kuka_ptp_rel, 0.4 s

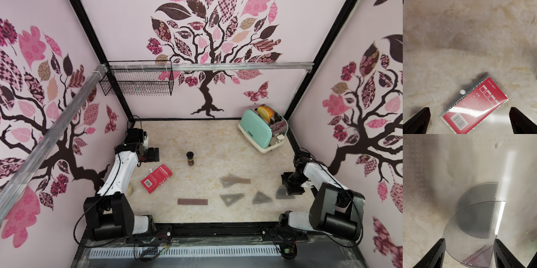R joints -22 77 42 -55 -1 69, 186 -376 58, 1 1 -100, -100 -1 -1, 55. L joints 6 79 63 -48 2 1, 327 337 165, 45 4 -89, 8 -100 0, 92. Camera -129 64 881, 64 -1 -76, -2 -100 -1

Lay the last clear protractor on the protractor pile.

R: PTP_REL {A1 -0.66, A2 1.66, A3 -2.65, A4 4.36, A5 0.02, A6 -0.28}
R: GRIP(51.0)
L: GRIP(92.0)
